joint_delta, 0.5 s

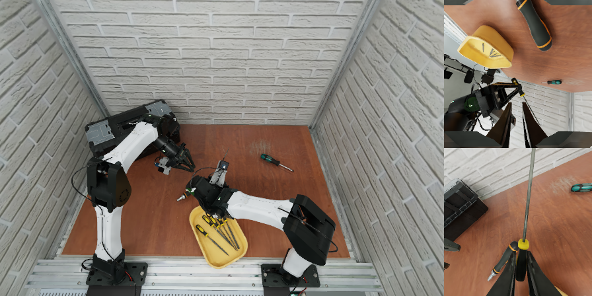R joints 59 94 59 -16 45 61, 312 -29 144, 83 1 -56, -19 -94 -30, 16. L joints -19 123 116 -88 48 -105, 338 59 185, -31 -69 -66, 95 -14 -29, 17. Camera -112 -55 888, 62 -1 -79, 1 -100 1

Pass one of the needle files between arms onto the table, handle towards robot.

R272562635187145262484 L316362308595246459501
